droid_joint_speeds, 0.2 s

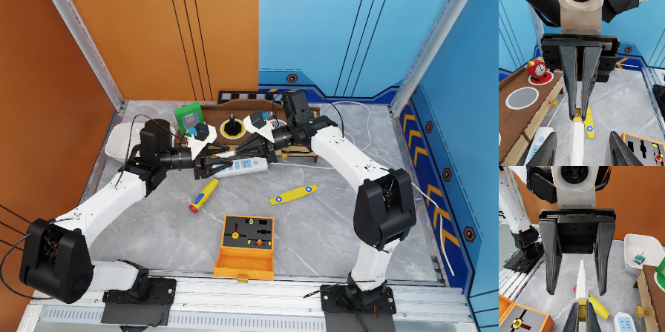R joints 25 106 90 -33 -71 -48, 318 27 269, -22 94 -25, 97 22 0, 7. L joints -18 77 51 3 56 18, 303 62 264, 24 -94 -22, -97 -25 1, 49. Camera -134 -26 905, 54 4 -84, 4 -100 -2

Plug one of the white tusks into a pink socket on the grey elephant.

[0.00, 0.00, 0.00, 0.00, 0.00, 0.00, 1.00, 0.00, 0.01, 0.00, 0.00, 0.00, 0.00, 0.47]
